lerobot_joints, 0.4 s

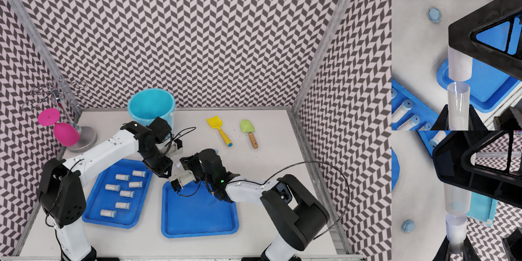R joints 39 93 42 26 -7 -93, 343 -5 130, 63 66 -42, 29 30 91, 15. L joints -34 106 91 -67 14 6, 288 56 131, -5 -28 -96, -66 -71 24, 22. Camera -124 -63 881, 64 1 -77, 0 -100 -1
{"right_j1.pos": 38.6, "right_j2.pos": 92.8, "right_j3.pos": 42.2, "right_j4.pos": 26.4, "right_j5.pos": -6.7, "right_j6.pos": -93.5, "right_grip.pos": 16, "left_j1.pos": -34.5, "left_j2.pos": 106.1, "left_j3.pos": 90.9, "left_j4.pos": -66.9, "left_j5.pos": 14.2, "left_j6.pos": 6.3, "left_grip.pos": 24}

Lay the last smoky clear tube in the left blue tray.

{"right_j1.pos": 41.0, "right_j2.pos": 92.7, "right_j3.pos": 42.0, "right_j4.pos": 26.1, "right_j5.pos": -2.3, "right_j6.pos": -91.4, "right_grip.pos": 14, "left_j1.pos": -34.5, "left_j2.pos": 106.0, "left_j3.pos": 90.3, "left_j4.pos": -66.6, "left_j5.pos": 13.9, "left_j6.pos": 6.3, "left_grip.pos": 18}
